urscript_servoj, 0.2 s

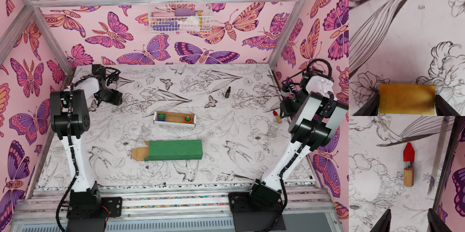R joints -32 115 92 -62 -2 -36, 344 -512 80, 7 -2 -100, 7 -100 2, 46. L joints 1 130 97 -36 7 20, 512 293 14, 35 -12 -93, -34 -94 0, 71. Camera -156 9 877, 54 -2 -84, -4 -100 0
servoj([-0.5530, 2.0136, 1.6134, -1.0877, -0.0291, -0.6289]) # right
rq_move(128) # right
servoj([0.0185, 2.2727, 1.6861, -0.6278, 0.1194, 0.3492]) # left
rq_move(57) # left

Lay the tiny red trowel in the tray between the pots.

servoj([-0.5610, 2.0270, 1.6199, -1.0826, -0.0564, -0.6436]) # right
rq_move(126) # right
servoj([0.0200, 2.2782, 1.6965, -0.6459, 0.1144, 0.3513]) # left
rq_move(77) # left
